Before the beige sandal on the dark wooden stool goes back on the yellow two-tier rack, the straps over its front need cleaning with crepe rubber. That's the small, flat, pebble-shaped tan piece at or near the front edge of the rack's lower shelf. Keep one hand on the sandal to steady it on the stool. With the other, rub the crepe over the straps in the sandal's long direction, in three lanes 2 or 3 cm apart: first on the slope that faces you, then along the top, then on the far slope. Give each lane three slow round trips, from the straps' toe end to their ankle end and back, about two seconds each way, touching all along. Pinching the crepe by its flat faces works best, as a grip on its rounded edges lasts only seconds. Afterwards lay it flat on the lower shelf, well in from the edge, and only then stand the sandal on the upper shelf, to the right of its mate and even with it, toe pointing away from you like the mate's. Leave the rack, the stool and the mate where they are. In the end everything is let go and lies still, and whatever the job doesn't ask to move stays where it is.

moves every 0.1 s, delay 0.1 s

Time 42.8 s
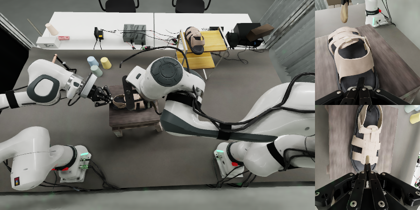C566 R484638321477593529480466592003e614569263 L443660321576563482476502403001e310588252

R498512494496502498497 L498522502498499505500
R499511494497502498497 L498522502498499505500
R500507496498502498497 L498522502498499505500
R500503498 L498522502498499505500
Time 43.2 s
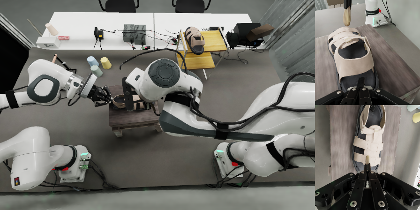C566 R483641320478594528481468593003e613569264 L443660321576563482476502403001e310588252

L498522502498499505500
R501498501 L498522502498499505500
R502498501 L498522502498499505500
R502499500 L498522502498499505500
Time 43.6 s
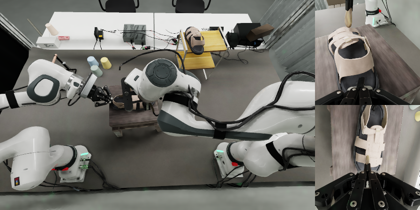C566 R483641319479594527482469593003e612569265 L443660321576563482476502403001e310588252

L498522502498499505500
L498522502498499505500
L498522502498499505500
L498522502498499505500
L498522502498499505500
L498522502498499505500
L498522502498499505500
L498522502498499505500
L498522502498499505500
R502500501 L498522502498499505500
R502500501 L498522502498499505500
R502500501 L498522502498499505500
R502504502 L498524502498499505500
R502509503 L498527502498499505500
R501511503 L498529502498500505500
R500511504 L498532502498500505500
R497509504500499501514 L498532502499500505500
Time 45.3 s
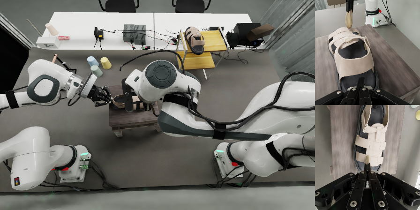C566 R484642319480594527482470594003e612569265 L443660321576563482476502403001e310588252

R496508505 L498532502499500505500
R495511506500499502507 L498532502499500505500
R494513507 L498532502499500505500
R494514508500499502493 L498532502499499505500
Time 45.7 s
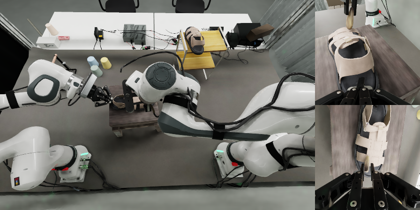C566 R484644319480594527482470593014e612569265 L443660321576562482476502403001e310588252

R493514509 L498532502499499506500
R493514509 L498532502499499506500
R492515509 L498532501499500506500
R492514509 L498532501499500506500
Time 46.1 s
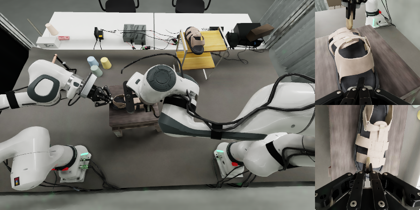C566 R484646320480594527481469593010e612569265 L443660321577562482476502403001e310588252

R492512508 L498532501499500506500
R493509507 L498532501499500506500
R494507507 L498532501499500506500
R494506507 L498532501499500506500
